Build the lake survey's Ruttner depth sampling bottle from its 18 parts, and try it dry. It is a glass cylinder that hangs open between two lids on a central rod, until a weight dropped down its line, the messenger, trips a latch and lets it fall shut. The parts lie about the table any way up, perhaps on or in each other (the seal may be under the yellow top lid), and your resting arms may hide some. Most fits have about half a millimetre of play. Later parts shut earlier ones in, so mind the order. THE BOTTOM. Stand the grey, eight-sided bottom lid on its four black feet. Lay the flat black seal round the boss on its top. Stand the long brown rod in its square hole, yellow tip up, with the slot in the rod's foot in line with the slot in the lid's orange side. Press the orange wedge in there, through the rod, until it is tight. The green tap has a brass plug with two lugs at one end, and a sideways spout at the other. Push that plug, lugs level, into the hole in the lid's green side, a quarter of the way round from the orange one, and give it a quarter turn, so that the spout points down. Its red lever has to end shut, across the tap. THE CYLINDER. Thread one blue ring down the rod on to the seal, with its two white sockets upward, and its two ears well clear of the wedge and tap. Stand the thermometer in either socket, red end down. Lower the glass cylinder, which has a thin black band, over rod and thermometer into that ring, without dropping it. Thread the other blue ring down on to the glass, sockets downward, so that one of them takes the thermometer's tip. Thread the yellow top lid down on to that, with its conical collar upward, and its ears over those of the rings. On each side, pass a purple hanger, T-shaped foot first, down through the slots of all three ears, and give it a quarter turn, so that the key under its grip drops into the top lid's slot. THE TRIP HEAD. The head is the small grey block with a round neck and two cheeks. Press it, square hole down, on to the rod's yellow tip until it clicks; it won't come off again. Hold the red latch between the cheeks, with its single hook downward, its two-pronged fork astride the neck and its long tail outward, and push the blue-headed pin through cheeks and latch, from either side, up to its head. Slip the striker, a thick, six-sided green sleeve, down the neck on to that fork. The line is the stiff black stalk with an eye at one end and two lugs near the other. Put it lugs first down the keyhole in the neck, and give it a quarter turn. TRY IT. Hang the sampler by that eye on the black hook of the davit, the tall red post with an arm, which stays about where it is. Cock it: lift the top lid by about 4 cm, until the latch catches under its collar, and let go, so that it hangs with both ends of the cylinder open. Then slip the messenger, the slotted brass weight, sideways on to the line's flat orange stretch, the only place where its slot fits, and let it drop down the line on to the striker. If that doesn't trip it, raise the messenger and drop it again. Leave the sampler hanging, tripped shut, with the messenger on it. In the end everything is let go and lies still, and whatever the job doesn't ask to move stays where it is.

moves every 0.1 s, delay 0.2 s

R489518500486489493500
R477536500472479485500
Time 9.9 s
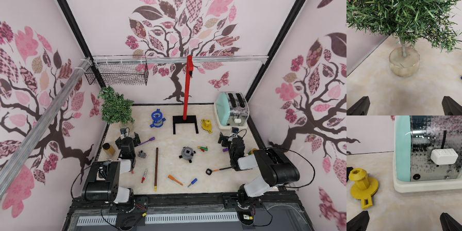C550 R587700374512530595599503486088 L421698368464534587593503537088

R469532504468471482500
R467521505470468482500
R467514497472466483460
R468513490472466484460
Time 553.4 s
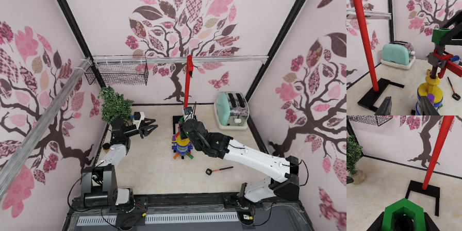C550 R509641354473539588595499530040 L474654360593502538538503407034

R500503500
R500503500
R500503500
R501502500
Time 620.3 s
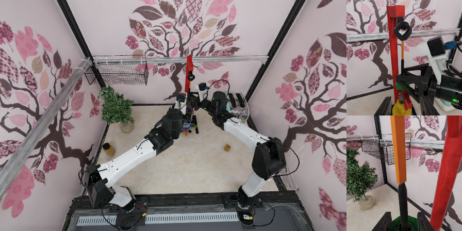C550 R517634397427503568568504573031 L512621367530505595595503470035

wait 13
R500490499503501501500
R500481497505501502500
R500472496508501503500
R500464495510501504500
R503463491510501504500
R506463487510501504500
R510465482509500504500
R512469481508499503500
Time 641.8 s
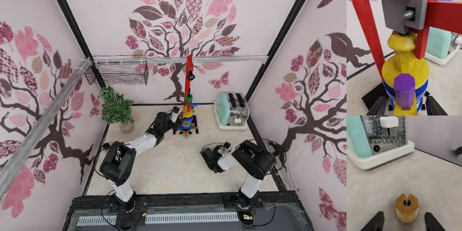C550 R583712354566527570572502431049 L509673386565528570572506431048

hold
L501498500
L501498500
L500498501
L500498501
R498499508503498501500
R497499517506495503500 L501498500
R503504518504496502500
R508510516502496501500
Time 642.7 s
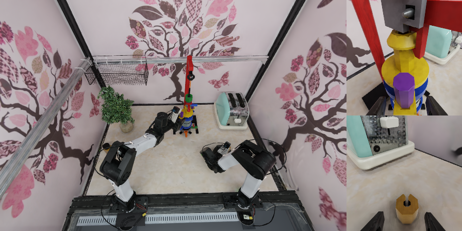C550 R583712355566527571573502431049 L509673386565528570572506431048

R508512515501497501500
R508512513501498501500
R504509512501498501500
R503508509500498501500
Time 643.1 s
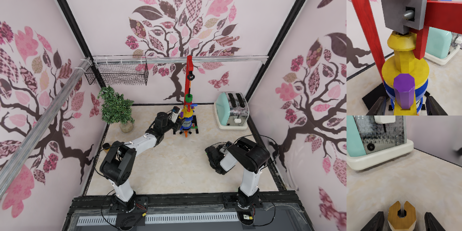C550 R588716357566527570573501431049 L509673386565528570572506431048

R500505506
R499504504
R498503503
R498504502
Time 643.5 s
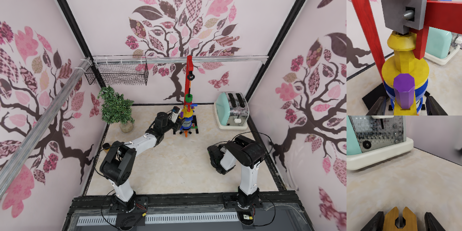C550 R590717359566527570573500431049 L509673386565528570572506431048

R498504501501499501460
R498504501500499501460
R499503501500499500467
R498503501499499500467
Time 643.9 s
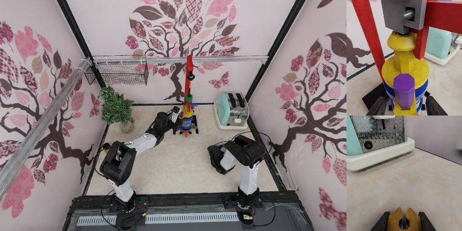C550 R590717360566527571573501432033 L509673386565528570572506431048

R498503501500499501466
R499503500
R499503500
R499503500
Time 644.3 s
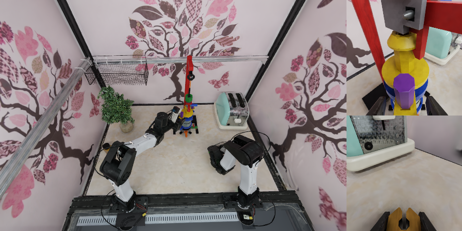C550 R590717360566526571573501432034 L509673386565528570572506431048

R499503500
R499503500
R499503500
R499503500
R499503500
R500497497496499498490 L495490493499502497500
R502492495494500496490 L490480486499504495500
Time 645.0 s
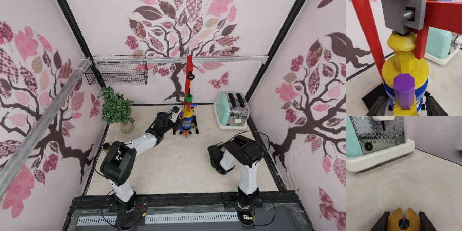C550 R590717360566525571573502432034 L509673386565528570572506431048

R495485499490498495490 L486460481501508489500
R490479504489497493490 L484440478504511484500
R475457517494495495490 L483423482507516478500
R461438527500493497490 L484417484509520475500
R453422530503491499490 L481416487511521477500
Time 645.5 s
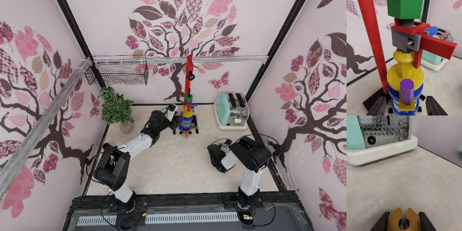C550 R587715361563533570576491436034 L504659382572517567568501426048

R452416528503490499490 L478412486514522480500
R456417522501490498490 L479421484515519485500
R457417519500489497490 L480435482513517490500
R458414516501488498490 L485455483509513494500
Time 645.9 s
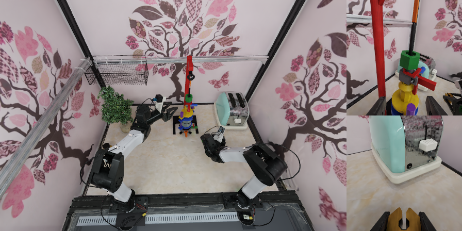C550 R570693372552533579584496447034 L496637383583494556556498417048

R459410513503487499490 L487466486507510497500
R458406511505486500490 L493478489504507498500
R457403509506486500490 L497485491503504499500
R456403507507485500490 L500490493501503499500
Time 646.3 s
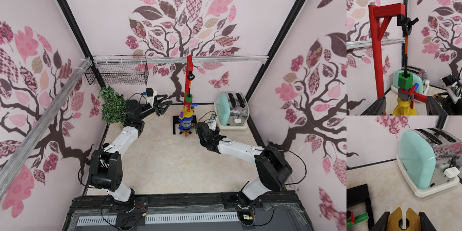C550 R556675378540535585591495459034 L492628381587486548548502413048

R455404505507484500490 L499491495
R455410503506484499490 L499492496
R455416503504484498490 L499492496
R458422503504486498490 L499492497
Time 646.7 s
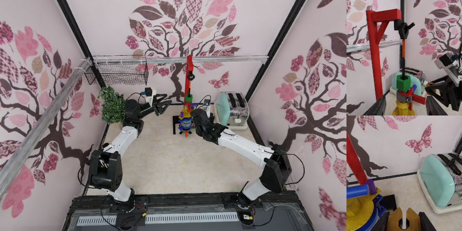C550 R540650382523533592597498476034 L492626380588485546546503412048

R463424503505488499490 L498493497
R473433503506491500490 L498495498
R481440504506493501490 L499497498
R489450503507495502490 L500498498
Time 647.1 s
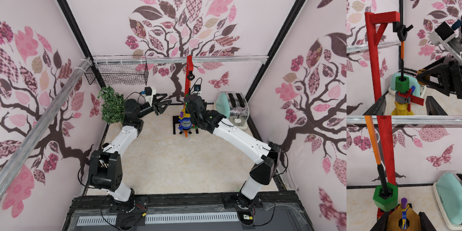C550 R524630385508532594600497492034 L492625380588485545546503411048

R493454503508496503490
R498460503508498504490
R502462505508500504490
R505464505508502505490
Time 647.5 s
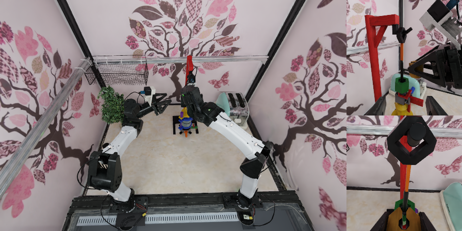C550 R518623388501532595600496500034 L492624379588484545546503411048

R508465506509503505490
R511466504509503506490
R512466501509504506490
R511464498509503506490
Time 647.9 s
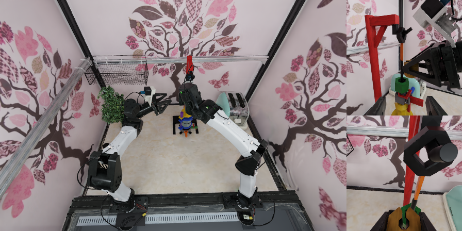C550 R515622391500533595600495502034 L492624379588484545546503411048

R510464497509503506490
R510464497509503506490
R510464498510503506490
R510468498509503506490
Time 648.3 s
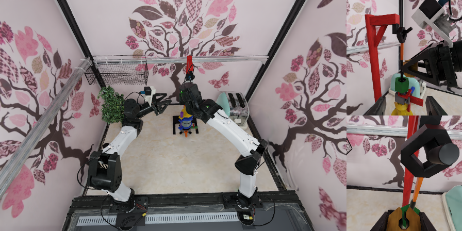C550 R516622391500533595600495502034 L492624379588484545546503411048

R509475499507504505490
R509479498506503504490
R507482497505502504490
R505489497503501502490
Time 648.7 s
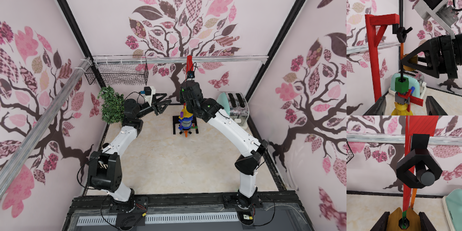C550 R516617391500528596600498501034 L492624379588484545546503411048

R503494497
R502499498
R500503499
R499504500
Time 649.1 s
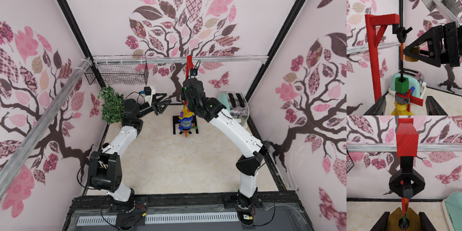C550 R518613391501524597600501499034 L492624379588484545546503411048

R498505500
R498505500
R498505500
R499504500
R499502500
hold
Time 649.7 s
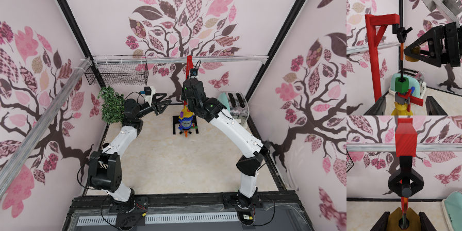C550 R518613391501524597600501499034 L492624379588484545546503411048

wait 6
R500500502499498500490
R501499505499496501490
R502499507500497501490
R502498508
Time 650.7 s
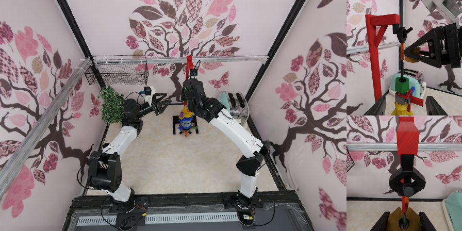C550 R518613391500525597600501500034 L492624379588484545546503411048

R500497505
R498497503
R497497502
R498497502
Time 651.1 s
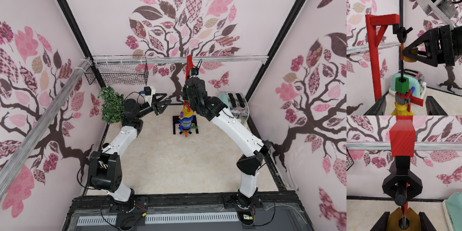C550 R519614393499526597600501501034 L492624379588484545546503411048

R498497502
R498497502
R498497502
R498496502
R498497502
R498499503
R498503503
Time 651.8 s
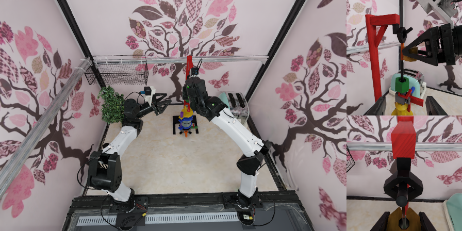C550 R519613392498525597600501502034 L492624379588484545546503411048

R498505503
R498505503
R499505502
R499503501
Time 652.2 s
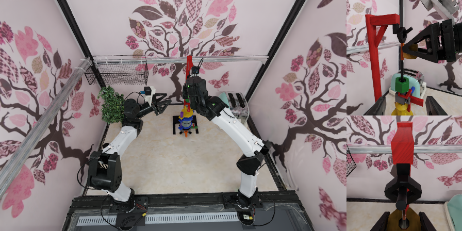C550 R519612393498524597600502502034 L492624379588484545546503411048

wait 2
R501501503
R500501505499500500490
R500501508
R500501509
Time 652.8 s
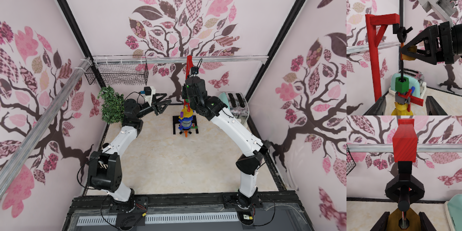C550 R518613393498525597600502502034 L492624379588484545546503411048

R500503506
R500504505498499498490
R500504506497499498490
R500505506497499498490
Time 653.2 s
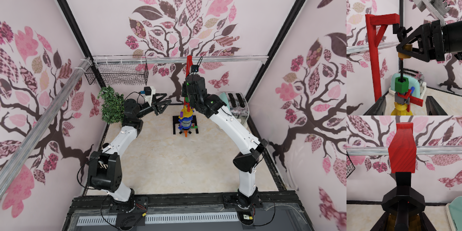C550 R518612397498524597600503501034 L492624379588484545546503411048

R500506505497500498490
R500507502497500498490
R500507500497500498490
R500507500
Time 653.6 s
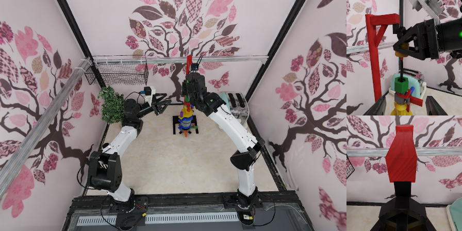C550 R518611399498524597600503502034 L492624379588484545546503411048

R500507500
R500506500
R500506500
R500504500
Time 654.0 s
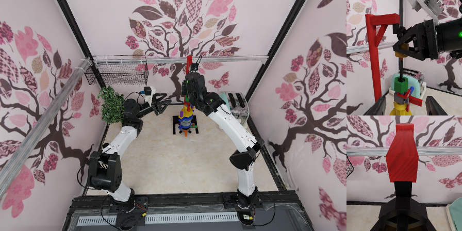C550 R518612399498524597600503502034 L492624379588484545546503411048

R500504500
R500502500
hold
hold
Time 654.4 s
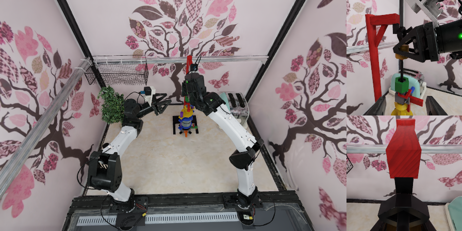C550 R518613399498526597600501502034 L492624379588484545546503411048

hold
hold
hold
hold
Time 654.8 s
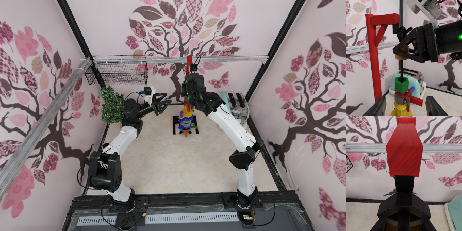C550 R518613399498526596600501502034 L492624379588484545546503411048

hold
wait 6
R500499500501500500526
R500499500501500500526
R500500500501500500522
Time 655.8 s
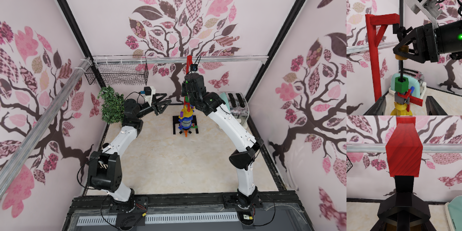C550 R518613399498526596600501502035 L492624379588484545546503411048

R501504499
R502507498497500497500
R502508498497500497500
R502507498497500497500
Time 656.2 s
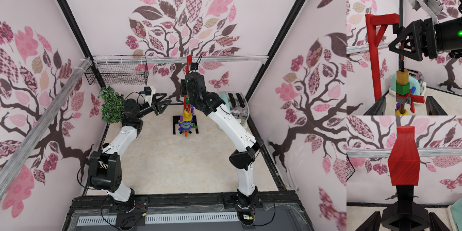C550 R518611399497523597600504502058 L492624379588484545546503411048

R502507498497500497500
R502504498
R502502498
R501500498
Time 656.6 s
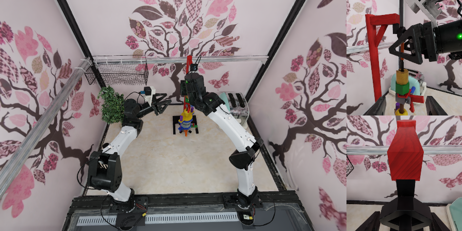C550 R518613399498525597600502502058 L492624379588484545546503411048

R501499499
R501497499
R501497499
R500496499
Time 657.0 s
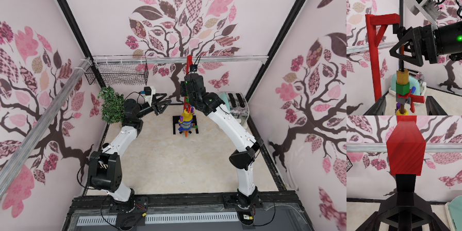C550 R518614399498527596600501502058 L492624379588484545546503411048

R500496499
R500497500
R500497500
R500497500
